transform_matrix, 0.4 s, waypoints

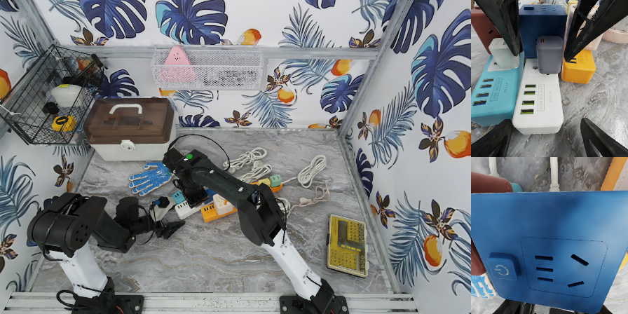R 335 81 71, 12 9 -99, -83 -54 -15, 56. L 295 140 21, 47 -78 -41, -85 -53 3, 77. Camera -119 -61 878, 63 -1 -78, 0 -100 1
right matrix: 0.552 -0.825 0.119 0.335 -0.834 -0.545 0.090 0.081 -0.010 -0.149 -0.989 0.071; gripper: 0.056
left matrix: 0.239 -0.847 0.475 0.295 -0.329 -0.530 -0.781 0.140 0.914 0.030 -0.405 0.021; gripper: 0.077

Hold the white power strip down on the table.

right matrix: 0.557 -0.825 0.094 0.333 -0.830 -0.554 0.058 0.075 0.004 -0.111 -0.994 0.066
left matrix: 0.240 -0.834 0.497 0.297 -0.331 -0.552 -0.766 0.141 0.913 0.020 -0.408 0.022; gripper: 0.076
